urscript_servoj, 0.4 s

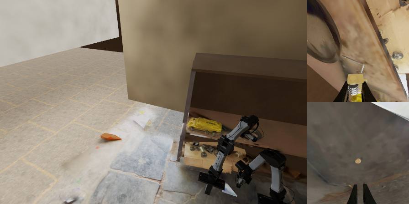R joints 51 112 33 -5 10 -105, 182 -45 78, 20 -4 -98, 41 91 5, 11. L joints -33 93 116 -89 -17 86, 305 83 500, 49 5 -87, -80 44 -42, 20. Camera -866 368 1417, 78 35 -53, 41 -91 0
servoj([0.8840, 1.9596, 0.5847, -0.0959, 0.1753, -1.8351]) # right
rq_move(226) # right
servoj([-0.5751, 1.6285, 2.0280, -1.5590, -0.3051, 1.5027]) # left
rq_move(199) # left

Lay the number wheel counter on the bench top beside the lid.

servoj([0.9208, 2.1923, 0.6302, 0.0512, 0.2438, -1.8808]) # right
rq_move(227) # right
servoj([-0.3178, 1.8356, 2.2147, -1.4204, -0.2651, 1.5343]) # left
rq_move(255) # left
